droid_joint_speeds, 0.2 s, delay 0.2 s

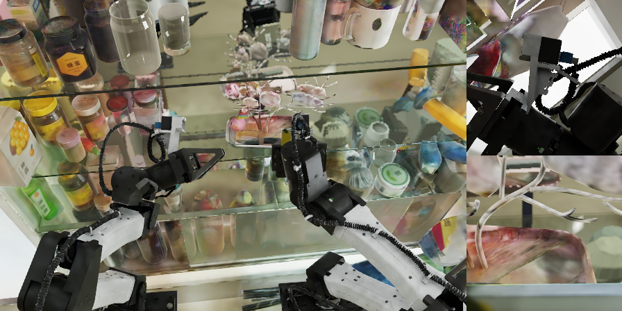R joints 34 40 39 -22 39 10, 267 -176 363, 95 -11 -30, -10 -99 7, 71. L joints -21 64 21 76 55 -84, 202 6 424, 16 -94 31, -59 16 79, 24. Camera -311 6 1058, 62 -4 -78, -7 -100 -1

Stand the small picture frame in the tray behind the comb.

[-0.29, 0.33, -0.20, 0.73, -0.25, -0.17, 0.36, 0.00, 0.00, 0.00, 0.00, 0.00, 0.00, 0.71]
